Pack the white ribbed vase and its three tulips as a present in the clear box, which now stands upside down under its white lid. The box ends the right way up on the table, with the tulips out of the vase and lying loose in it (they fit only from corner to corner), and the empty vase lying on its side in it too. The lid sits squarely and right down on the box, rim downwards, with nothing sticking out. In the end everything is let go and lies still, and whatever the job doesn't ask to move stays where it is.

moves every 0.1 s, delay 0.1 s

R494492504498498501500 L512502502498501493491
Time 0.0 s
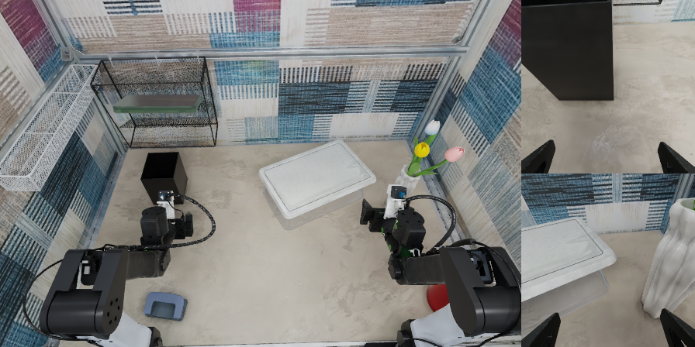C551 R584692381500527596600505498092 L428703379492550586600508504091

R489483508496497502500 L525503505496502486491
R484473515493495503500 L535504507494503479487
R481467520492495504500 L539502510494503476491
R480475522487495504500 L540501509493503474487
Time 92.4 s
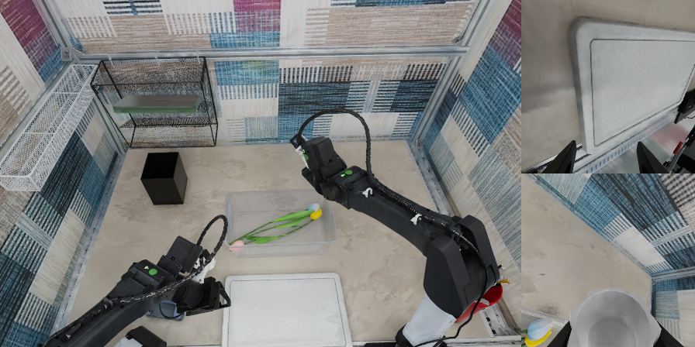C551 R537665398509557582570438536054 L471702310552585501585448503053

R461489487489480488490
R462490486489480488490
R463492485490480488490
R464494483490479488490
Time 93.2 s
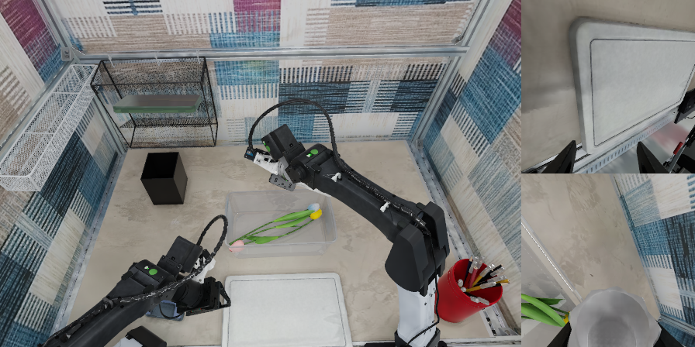C551 R510667392490576565536442573054 L471702310552585501585448503053

R467502475489477489490
R467504474490477489490
R468506473490477489490
R472508472490478489490
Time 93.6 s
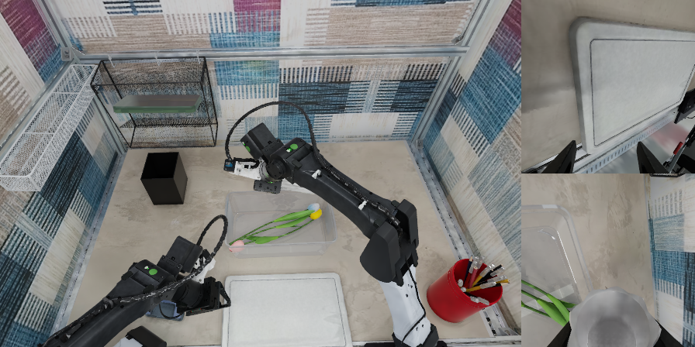C551 R495670386482585550511451587054 L471702310552585501585448503053

R477507474492480490490
R484506476493482492490
R495501482496488493490
R497498485497490495490
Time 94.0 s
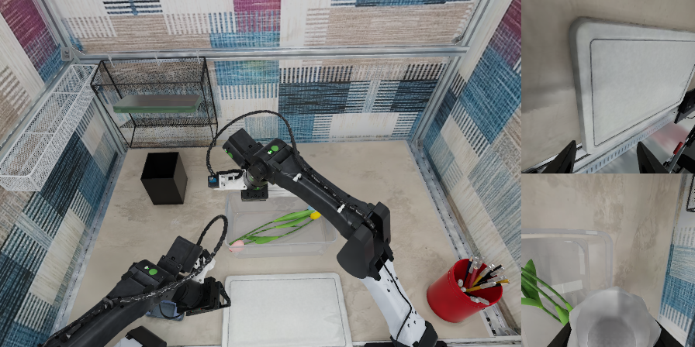C551 R487676381479590538492460591054 L471702310552585501585448503053

R497496487498492496490
R495496487499492496490
R495498487499492496490
R496498488499493496490
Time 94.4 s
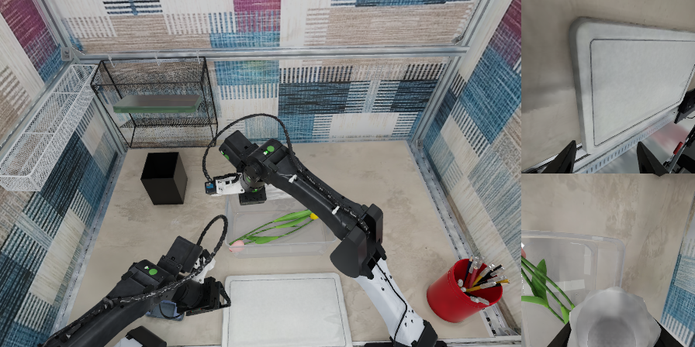C551 R484677378479592534485463591054 L471702310552585501585448503053

R497497489500494497490
R498496491500494497490
R498496490500494497490
R499496491500495497490
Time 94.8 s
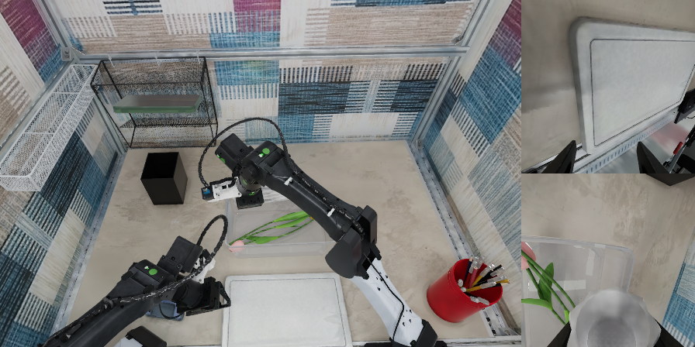C551 R482678377478593531479465591054 L471702310552585501585448503053

R501495493501497497490
R502493494501498498490
R503491496
R503491496
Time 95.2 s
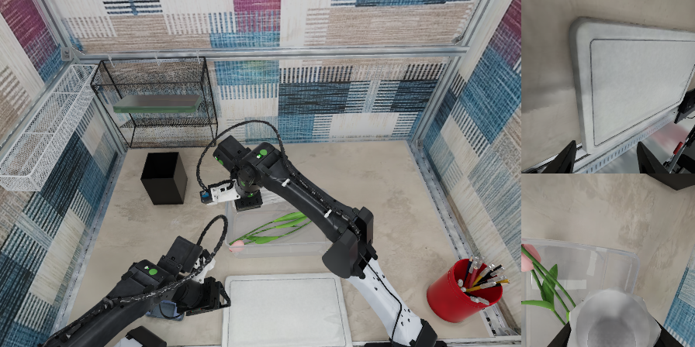C551 R482679376478593529477466591054 L471702310552585501585448503053

R503491497
R503491497
R503491498
R503492500
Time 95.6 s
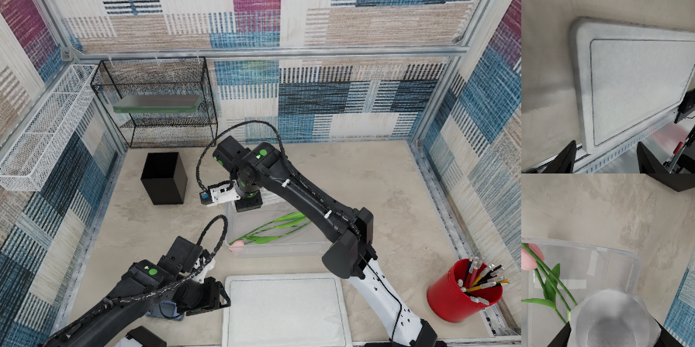C551 R482679374479593528476467591054 L471702310552585501585448503053

R503493501
R503493502
R502493501
R501493500
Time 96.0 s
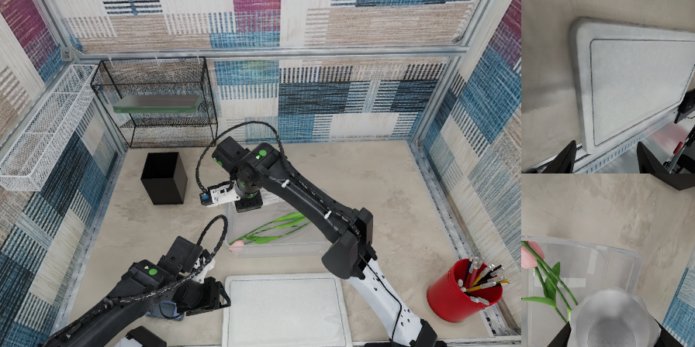C551 R482679375480593529475466591054 L471702310552585501585448503053

R501493500
R501494500
R501495500
R500497500
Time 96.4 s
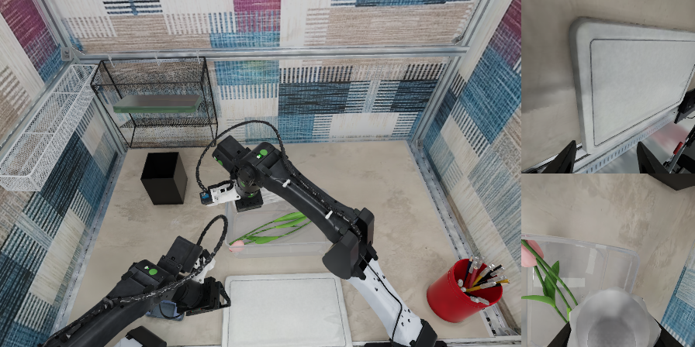C551 R483677375479593530476465591054 L471702310552585501585448503053

hold
R499504500
R499504501
R499504501
R500503501
R500503501
R499503500
R500503500
R499503500
R498516501498500499490
R497528501496500498490
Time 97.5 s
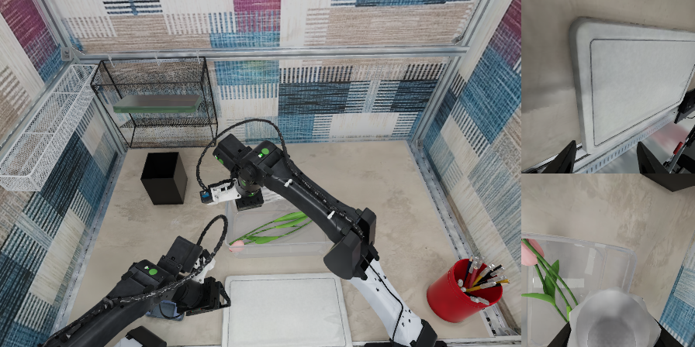C551 R483677375479593531476465590054 L471702310552585501585448503053

R496539501495500498490
R495538502495501500490
R494537503496501502490
R494533504496501503490
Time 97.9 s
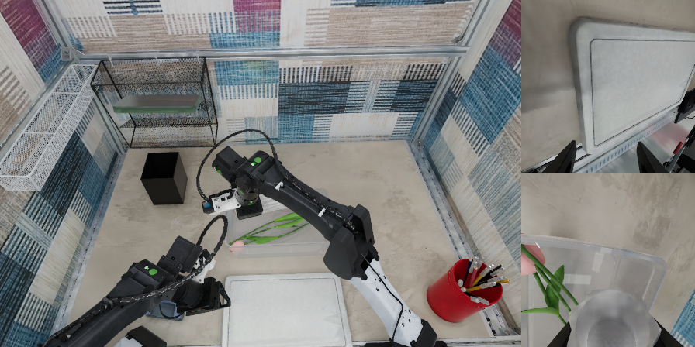C551 R483690374484596525474472592054 L471702310552585501585448503053

R494531503496500503490
R494529504496501504490
R496530504496501503490
R498532502495501502490
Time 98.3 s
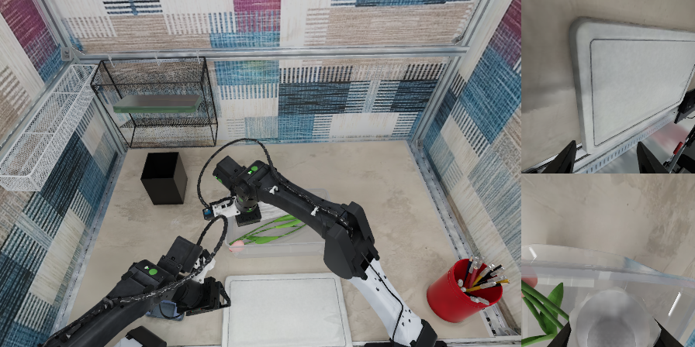C551 R482700374483596522474474593054 L471702310552585501585448503053

R498530501495500502490
R497530500494500502490
R496531498493499507490
R495533497492497511490
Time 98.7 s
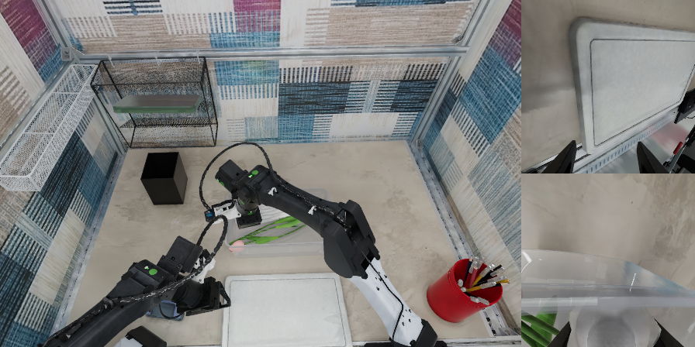C551 R481704375482596521475475593054 L471702310552585501585448503053

R494533496491495517490
R493521498491495521490
R493508498492497518517
R495506498493498512517
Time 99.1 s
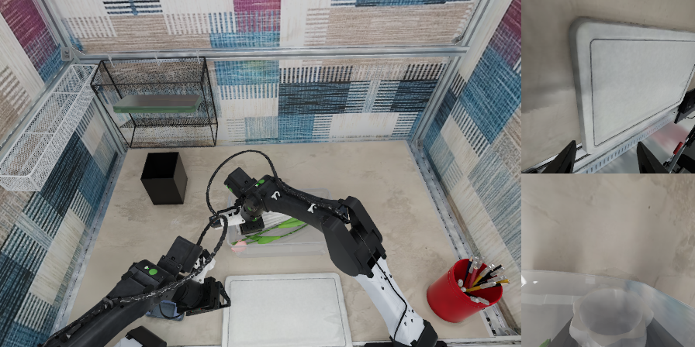C551 R481713375468593516475476594057 L471702310552585501585448503053

R496506496495498507513
R498508490494498503500
R499507491494498502500
R500507490494498502500
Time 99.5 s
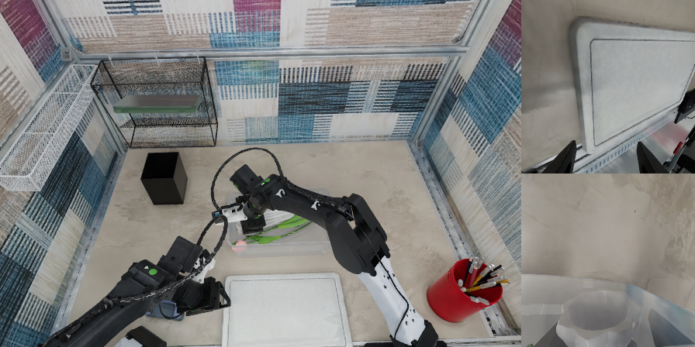C551 R480713376464592516476474594069 L471702310552585501585448503053

R506495489495498501500
R512483488495499501500
R517467488496500500500
R518456489497500499500
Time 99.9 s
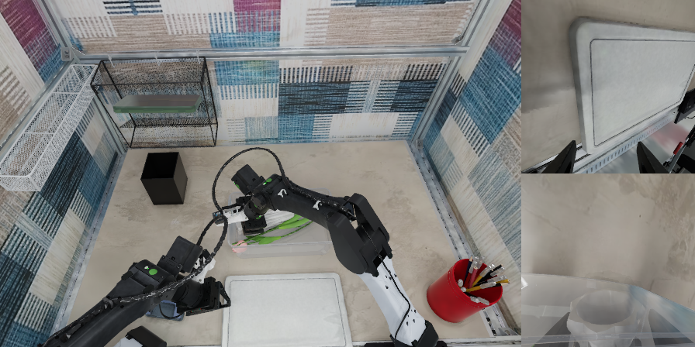C551 R481710374462592512475477594069 L471702310552585501585448503053

R520446491497502499500
R521442490497503499500
R526451482493509500500
R531464474488514500500
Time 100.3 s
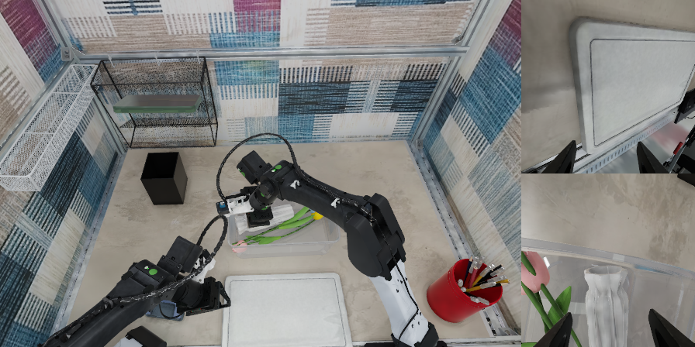C551 R486693372460591512477477595069 L471702310552585501585448503053

R535478467484520500500
R537489465481523500500
R537495465481525500495
R535494467481526501495
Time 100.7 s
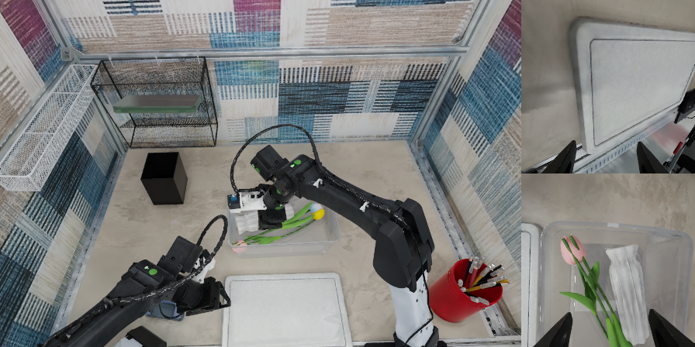C551 R495686363461592508492488599069 L471702310552585501585448503053

R534493468482527502500
R533493468483527503500
R533496468483527503500
R532497469483527503500
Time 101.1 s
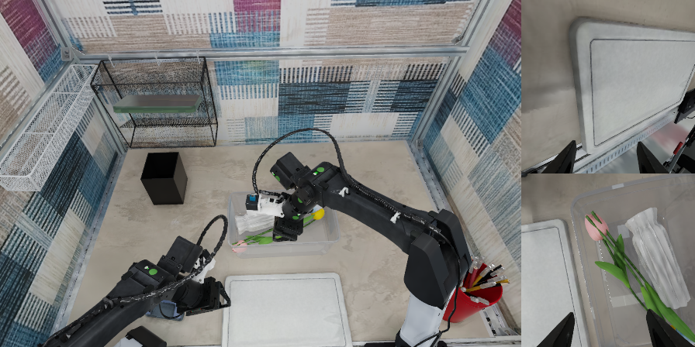C551 R509684351460592503519506598065 L471702310552585501585448503053

R531500471483527503495
R530502472483527503495
R530504472483527503500
R529505473484527503500
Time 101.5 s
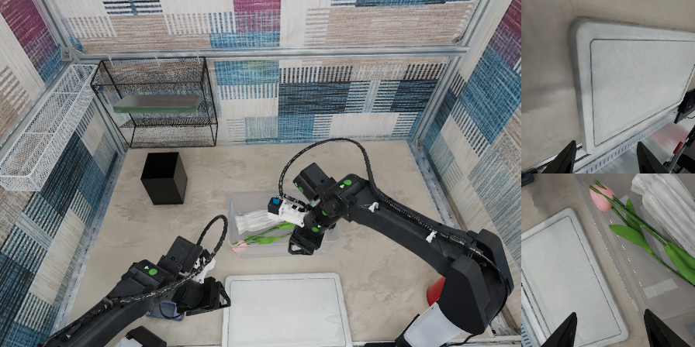C551 R520684341458591499543521588061 L471702310552585501585448503053

R528508474484527503500
R527509475484527503500
R527512476484527503495
R526513477484526503495
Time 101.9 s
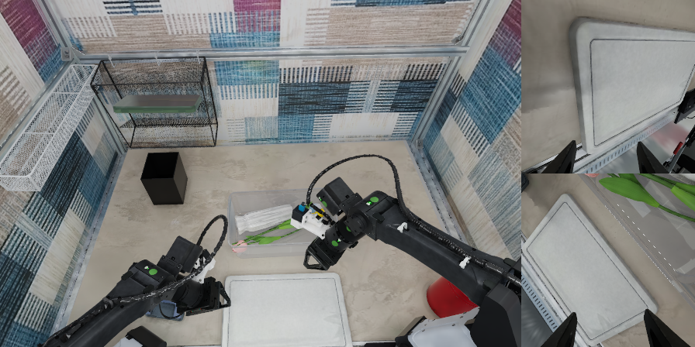C551 R529686332456590498560532573060 L471702310552585501585448503053

R526515477484526503500
R525516477485526504500
R524518477485526503500
R522519478485525503500
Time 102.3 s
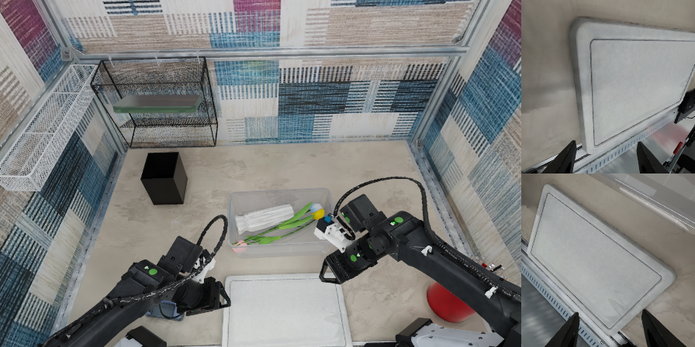C551 R539691324452588497575543550057 L471702310552585501585448503053

R513513487488518502500
R512513489489517502495
R511513489489516502495
R513515487489516502500
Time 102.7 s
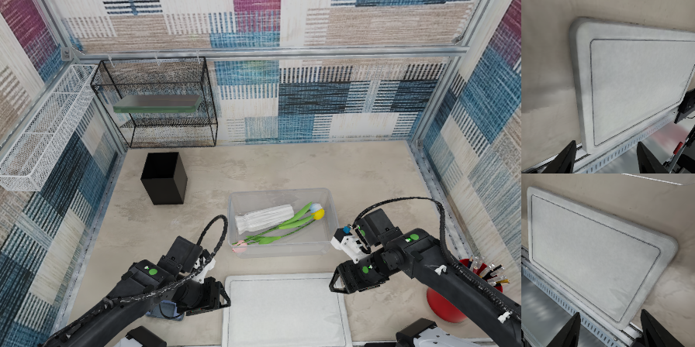C551 R545696318449586498582550528052 L471702310552585501585448503053

R509510491492511501500
R506508492492509501500
R506508492493509500500
R507509492492509500500
